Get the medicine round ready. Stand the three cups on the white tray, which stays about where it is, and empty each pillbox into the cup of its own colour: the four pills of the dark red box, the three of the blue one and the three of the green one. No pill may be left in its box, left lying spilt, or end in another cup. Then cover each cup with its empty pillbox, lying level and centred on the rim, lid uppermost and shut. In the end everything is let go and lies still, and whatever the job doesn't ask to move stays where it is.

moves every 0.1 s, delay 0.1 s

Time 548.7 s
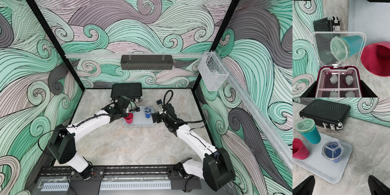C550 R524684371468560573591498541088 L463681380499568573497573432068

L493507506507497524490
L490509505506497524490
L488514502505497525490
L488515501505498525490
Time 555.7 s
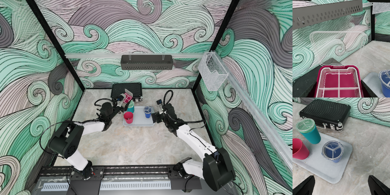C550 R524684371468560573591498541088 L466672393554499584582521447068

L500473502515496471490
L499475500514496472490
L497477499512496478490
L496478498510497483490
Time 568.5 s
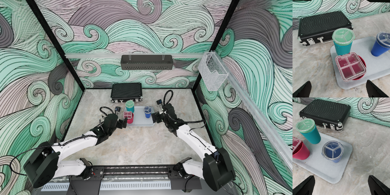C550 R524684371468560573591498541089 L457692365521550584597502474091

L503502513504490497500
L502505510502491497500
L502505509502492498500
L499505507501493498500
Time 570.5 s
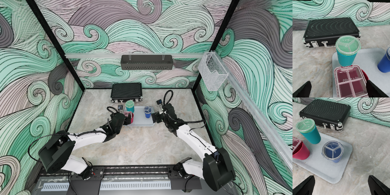C550 R524684371468560573591498541089 L460694371510545589599500489091

L506504504499493505500
L506505505499491506500
L505507505499489507500
L502507505499488508500
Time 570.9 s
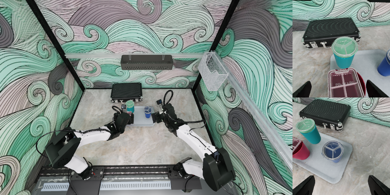C550 R524684371468560573591498541089 L465695373503545589600503495091

L501507504499487508500
L499508503499488507500
L497509502499490507500
L494511500498492506500
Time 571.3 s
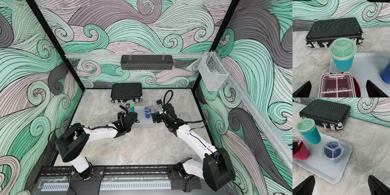C550 R524684371468560573591498541089 L468696375492544589600508505091

L492511499498495505500
L492512499498496504500
L493512499499498503500
L494512499499498503500
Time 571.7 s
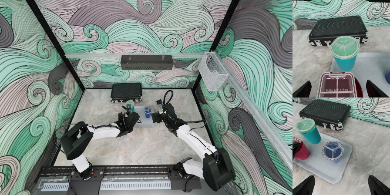C550 R524684371468560573591498541089 L467698375488544589599510509091

L494512499
L494514499
L493515498498499503500
L492515497498499503500
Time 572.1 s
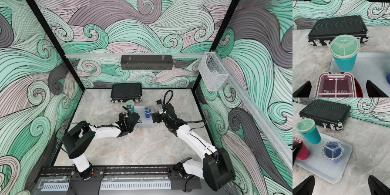C550 R524684371468560573591498541089 L468700376487544589599510509091

L492515497498499503500
L492513496498500503500
L493512496498500503500
L493511496498500503500
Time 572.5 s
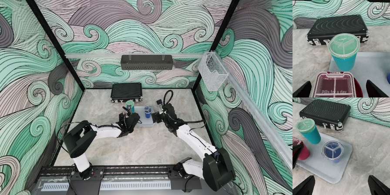C550 R524684371468560573591498541089 L468701375488543589599510509091

L493510496498500503500
L493511496497500504500
L493511495497500504500
L494509496497500504500
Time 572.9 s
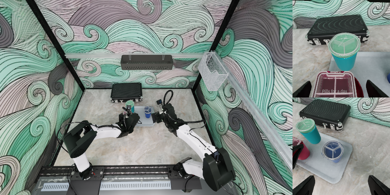C550 R524684371468560573591498541089 L467702375488543589599510509091

L495507497498500503500
L497505498
L498503499
hold
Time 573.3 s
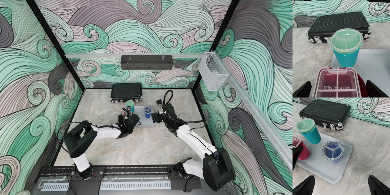C550 R524684371468560573591498541089 L466703374487545589599511509091

hold
hold
hold
L500499500500500500493
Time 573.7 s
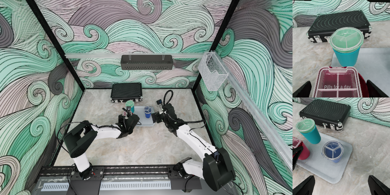C550 R524684371468560573591498541089 L466704374487545588599512509091

L500498500500500500493
L500498500500500500495
L500498500
L501498500
